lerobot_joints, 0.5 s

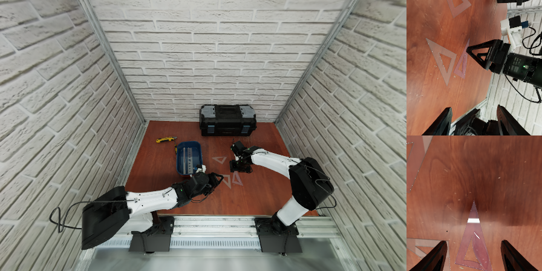R joints 29 100 61 -43 2 28, 288 -153 39, 11 3 -99, 1 -100 -3, 62. L joints -60 77 28 19 0 -90, 190 -21 123, 43 -75 -50, 26 -43 87, 56. Camera -48 65 799, 63 0 -78, 0 -100 1
{"right_j1.pos": 28.8, "right_j2.pos": 100.1, "right_j3.pos": 60.9, "right_j4.pos": -43.5, "right_j5.pos": 1.9, "right_j6.pos": 28.0, "right_grip.pos": 70, "left_j1.pos": -59.7, "left_j2.pos": 76.6, "left_j3.pos": 28.0, "left_j4.pos": 19.0, "left_j5.pos": -0.2, "left_j6.pos": -89.7, "left_grip.pos": 63}

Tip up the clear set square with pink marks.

{"right_j1.pos": 29.0, "right_j2.pos": 104.4, "right_j3.pos": 61.3, "right_j4.pos": -43.6, "right_j5.pos": 1.7, "right_j6.pos": 29.3, "right_grip.pos": 71, "left_j1.pos": -59.9, "left_j2.pos": 76.6, "left_j3.pos": 28.0, "left_j4.pos": 19.3, "left_j5.pos": -0.4, "left_j6.pos": -89.9, "left_grip.pos": 63}
